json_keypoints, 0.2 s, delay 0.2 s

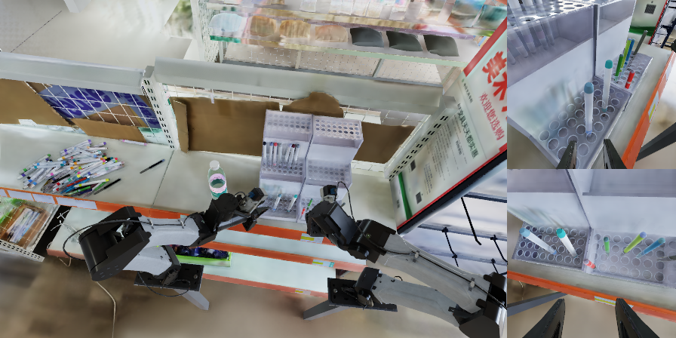R 185 -135 147, 61 23 -76, 14 -97 -19, 48. L 222 25 113, 54 -76 -36, -82 -58 0, 26. Camera -157 44 926, 54 3 -84, 9 -100 2
{"right": {"points": [112.6, -163.4, 238.6, 180.5, -102.2, 153.7, 190.0, -168.6, 140.9]}, "left": {"points": [157.7, 115.7, 157.0, 203.8, 11.4, 113.1, 241.2, 38.0, 113.3]}}

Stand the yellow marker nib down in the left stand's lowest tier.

{"right": {"points": [112.5, -163.5, 238.4, 180.2, -102.0, 153.5, 189.9, -168.8, 140.6]}, "left": {"points": [154.1, 154.9, 292.4, 208.4, 64.7, 230.3, 244.2, 91.9, 239.1]}}
